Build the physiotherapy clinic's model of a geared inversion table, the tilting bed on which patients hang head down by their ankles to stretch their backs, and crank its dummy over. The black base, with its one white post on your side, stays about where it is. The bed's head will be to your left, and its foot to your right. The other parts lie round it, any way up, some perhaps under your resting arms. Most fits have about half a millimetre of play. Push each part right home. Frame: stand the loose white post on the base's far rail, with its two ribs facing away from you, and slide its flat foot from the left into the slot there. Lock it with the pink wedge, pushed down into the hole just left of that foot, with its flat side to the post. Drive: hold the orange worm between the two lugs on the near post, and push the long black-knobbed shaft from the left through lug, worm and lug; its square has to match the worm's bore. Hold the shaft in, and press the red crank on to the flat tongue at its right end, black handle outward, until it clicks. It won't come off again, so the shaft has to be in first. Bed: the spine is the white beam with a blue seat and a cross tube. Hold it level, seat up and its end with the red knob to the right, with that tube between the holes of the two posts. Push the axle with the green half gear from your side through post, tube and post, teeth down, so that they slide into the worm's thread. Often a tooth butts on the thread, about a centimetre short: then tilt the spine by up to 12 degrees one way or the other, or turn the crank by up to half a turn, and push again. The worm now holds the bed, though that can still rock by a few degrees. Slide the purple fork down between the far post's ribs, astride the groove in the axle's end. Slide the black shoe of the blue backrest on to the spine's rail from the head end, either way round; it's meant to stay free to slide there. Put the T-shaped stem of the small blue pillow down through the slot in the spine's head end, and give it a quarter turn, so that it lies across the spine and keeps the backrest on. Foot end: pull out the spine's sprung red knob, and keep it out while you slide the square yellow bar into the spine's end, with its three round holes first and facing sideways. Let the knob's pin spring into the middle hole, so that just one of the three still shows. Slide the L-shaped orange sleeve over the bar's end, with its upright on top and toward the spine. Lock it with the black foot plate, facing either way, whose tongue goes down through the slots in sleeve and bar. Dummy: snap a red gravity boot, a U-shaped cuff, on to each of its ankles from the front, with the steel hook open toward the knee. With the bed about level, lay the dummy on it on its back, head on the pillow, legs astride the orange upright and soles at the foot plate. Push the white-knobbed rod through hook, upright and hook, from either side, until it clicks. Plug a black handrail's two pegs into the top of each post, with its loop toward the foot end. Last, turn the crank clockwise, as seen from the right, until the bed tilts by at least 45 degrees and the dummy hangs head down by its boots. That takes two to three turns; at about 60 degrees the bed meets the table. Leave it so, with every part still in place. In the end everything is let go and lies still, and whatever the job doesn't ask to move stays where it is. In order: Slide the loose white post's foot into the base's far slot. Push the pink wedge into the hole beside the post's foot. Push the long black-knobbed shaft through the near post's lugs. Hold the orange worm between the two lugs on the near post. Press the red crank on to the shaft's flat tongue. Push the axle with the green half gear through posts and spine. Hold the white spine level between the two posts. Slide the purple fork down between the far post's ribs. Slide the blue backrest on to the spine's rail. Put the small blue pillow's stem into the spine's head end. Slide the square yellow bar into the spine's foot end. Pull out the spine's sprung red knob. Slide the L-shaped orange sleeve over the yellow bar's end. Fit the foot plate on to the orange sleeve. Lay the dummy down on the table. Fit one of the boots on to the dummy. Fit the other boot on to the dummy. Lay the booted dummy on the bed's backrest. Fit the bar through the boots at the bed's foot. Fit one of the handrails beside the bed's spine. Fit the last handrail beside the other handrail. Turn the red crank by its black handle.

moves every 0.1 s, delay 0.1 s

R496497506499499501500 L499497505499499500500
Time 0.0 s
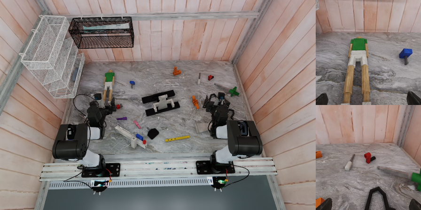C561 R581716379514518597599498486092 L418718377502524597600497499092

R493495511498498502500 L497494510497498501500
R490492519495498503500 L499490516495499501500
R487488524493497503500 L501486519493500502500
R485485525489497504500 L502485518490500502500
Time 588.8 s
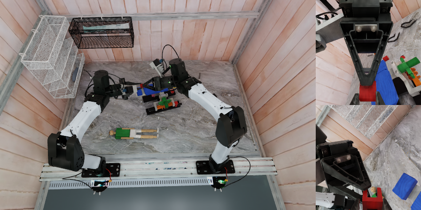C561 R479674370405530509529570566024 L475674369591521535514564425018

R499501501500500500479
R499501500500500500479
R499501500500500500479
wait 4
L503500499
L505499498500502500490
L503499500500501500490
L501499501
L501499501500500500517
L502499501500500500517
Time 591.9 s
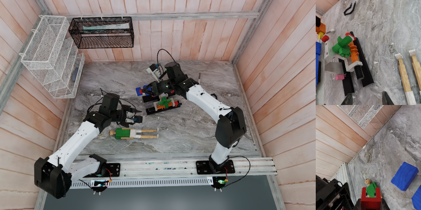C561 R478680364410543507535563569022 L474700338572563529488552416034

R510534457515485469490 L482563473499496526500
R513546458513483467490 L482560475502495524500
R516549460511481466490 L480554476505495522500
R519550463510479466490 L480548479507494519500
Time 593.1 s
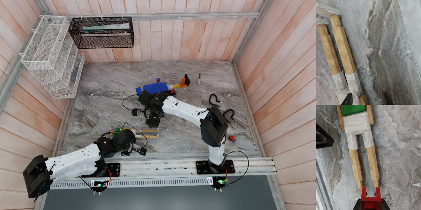C561 R486721334479597494516510598022 L465735316538584538472550418034

R519518496506484479490 L502499503
R517513497505486482490 L501500502
R511509500504491489490 L501501502
R505505502503496495490 L501501502
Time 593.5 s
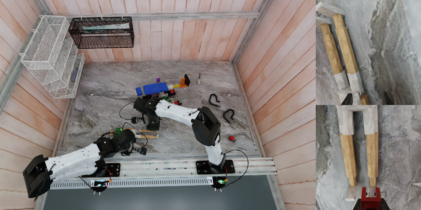C561 R490728334496600499504502600022 L465734316538584539474551418034

R503502501501498497490 L501501502
R503501499500498498490
R505502497499498497490
R505502497499498496490
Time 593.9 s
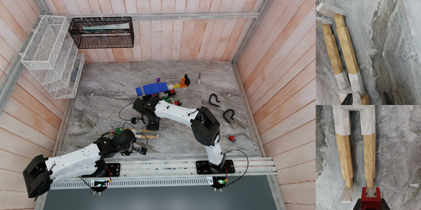C561 R489729335496600501503499600022 L465734316538583540474551418034

R506502496499498496490
R506502496499498496490
R506502496499498496490
R506502496498498496490 L498502499
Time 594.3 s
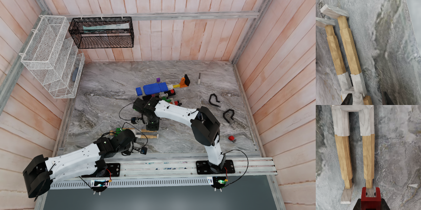C561 R489729335496600501503499600022 L466734317539583541475552418034

R507502495498498496490 L498502499
R507502495498498496490
R507502495498498496490
R507502495498498496490
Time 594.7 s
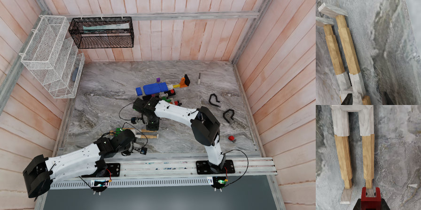C561 R489729335496600501503499600022 L465734317539583540474552418034

R507502496498498496490
R507504498499497496490
R507507501499497496490
R507510500499496496490
R508512499499495495490
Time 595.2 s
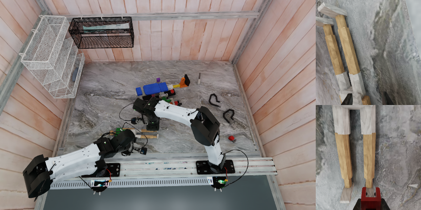C561 R489729335497600501501499600022 L465734317539583540474552418034

R509514500499496496490
R509515502499498497490
R507511502
R504507502
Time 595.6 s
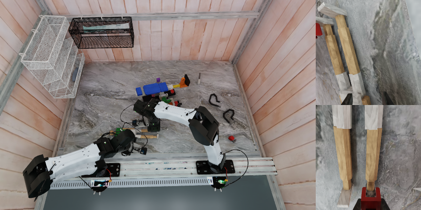C561 R491733334500600500497500600022 L465734317539583540474552418034

R503504503
R504503502
R502503500
R499503497499500500490
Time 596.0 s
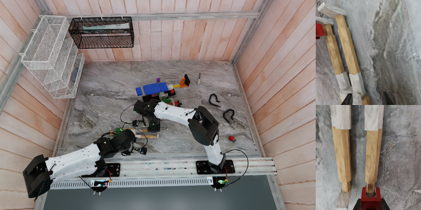C561 R491733335499600500497500600022 L465734317539583540474552418034

R500503497
R501503498
R503503499
R503502499
R503502498
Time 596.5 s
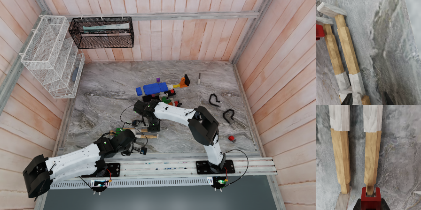C561 R490734335499600501497499600022 L465734316538583540474552418034

R502502498
R502502498
R502501499
R502501499
R502501499
R502501499
R502501499
R502501499
R502501499
R502501499
R504499500500502500490
R505496502501504500490
R506497502501504500490
R505495504502505501490
R505501504502504500490
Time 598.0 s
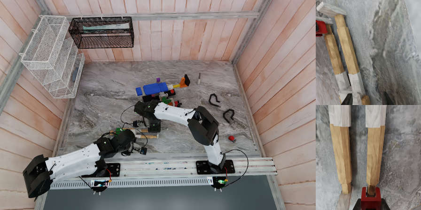C561 R492735334501600500498500600022 L465734316538583540474551418034

R505506504501503500490
R503507504
R503509504
R503506504
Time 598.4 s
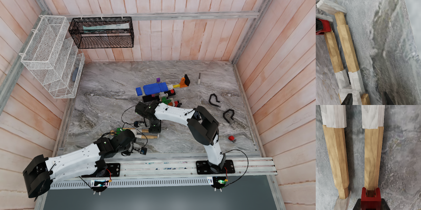C561 R492737334501600500500500600022 L465734316538583540474551418034

R503505504
R499502502501500500490
R496500500501498501490
R496499500
